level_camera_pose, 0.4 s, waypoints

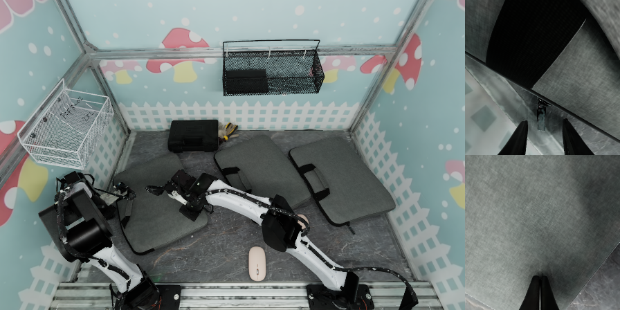R -156 841 404, -28 95 14, 48 2 88, 0. L -484 865 406, -5 98 20, 79 16 -59, 36. Camera 886, 0 78 63, 100 0 0
R461710351472595514548502588000 L379716351495598520579516441036

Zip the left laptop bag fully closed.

R463717349479597511548501588000 L379717353495598519579515440036
